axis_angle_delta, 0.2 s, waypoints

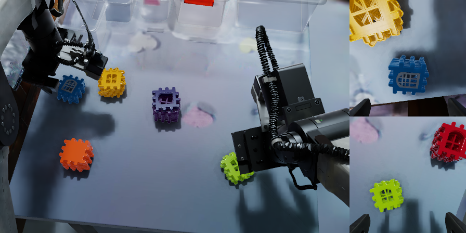R 262 -164 98, 39 7 -92, 20 -98 1, 85. L 445 230 67, 0 -1 -100, -96 29 0, 86. Camera -31 -20 733, 49 2 -87, 0 -100 -2

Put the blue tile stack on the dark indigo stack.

right position: 0.2 0.0 0.8; rotation: 0.42 -0.90 -0.12 2.2; gripper: 8.6
left position: 0.0 -0.1 -0.6; rotation: 0.29 0.42 -0.86 2.8; gripper: 8.6
